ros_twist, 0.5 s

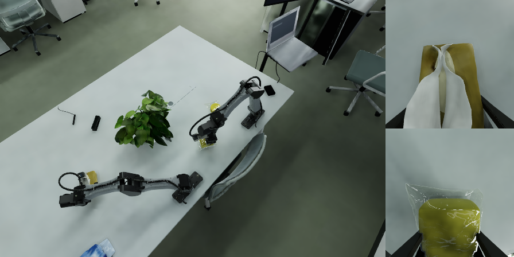R 113 36 36, 12 19 -97, 86 -51 0, 62. L 410 717 34, 58 -24 -78, -46 -89 -7, 82. Camera -266 579 1314, 34 -37 -86, -74 -68 0

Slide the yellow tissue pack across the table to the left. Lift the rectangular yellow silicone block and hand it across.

right_twist: {linear: {x: -0.001, y: -0.001, z: 0.008}, angular: {x: 0.00, y: 0.00, z: 0.00}}
right_gripper: {position: 0.055}
left_twist: {linear: {x: -0.001, y: 0.000, z: 0.004}, angular: {x: 0.01, y: -0.01, z: 0.00}}
left_gripper: {position: 0.076}
